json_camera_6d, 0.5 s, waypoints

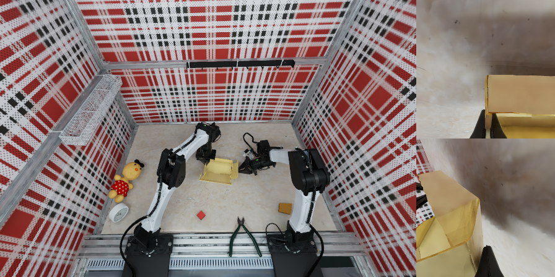R 165 177 930, -82 39 42, 58 61 54, 0. L -12 138 948, -1 72 69, 99 12 -11, 6. Camera 884, -2 -64 -77
{"right": {"position": [0.165, 0.177, 0.930], "rotation": [0.045, -0.687, 0.725, 0.575, 0.611, 0.544], "gripper": 0.000}, "left": {"position": [-0.012, 0.138, 0.948], "rotation": [0.163, -0.684, 0.712, 0.987, 0.117, -0.113], "gripper": 0.006}}

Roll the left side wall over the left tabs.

{"right": {"position": [0.158, 0.151, 0.910], "rotation": [0.093, -0.708, 0.700, 0.682, 0.557, 0.474], "gripper": 0.000}, "left": {"position": [-0.009, 0.139, 0.947], "rotation": [0.161, -0.685, 0.711, 0.987, 0.110, -0.118], "gripper": 0.000}}
